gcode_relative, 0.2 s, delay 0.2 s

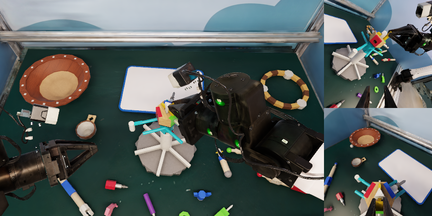R 294 -26 259, 62 60 -51, 70 -72 0, 9. L 206 157 234, 45 -86 -24, -52 -47 71, 23. Camera 4 10 703, 54 -1 -84, -1 -100 1

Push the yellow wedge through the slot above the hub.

T1 G91 G1 X-4.0 Y-3.6 Z-0.6 A-0.4 B0.3 C0.1 S22.9
T2 G91 G1 X0.0 Y0.0 Z0.0 A0.0 B0.0 C0.0 S23.3
